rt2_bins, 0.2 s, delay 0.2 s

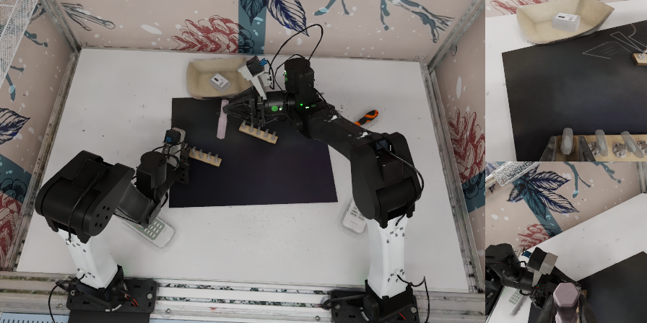R 429 61 173, -7 99 -14, 88 -1 -48, 19. L 379 181 26, 86 -28 -43, -31 -95 1, 19. Camera -41 17 891, 42 0 -91, 5 -100 2

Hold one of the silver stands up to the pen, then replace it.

0 127 128 128 127 127 128 237 128 128 128 128 128 128 204
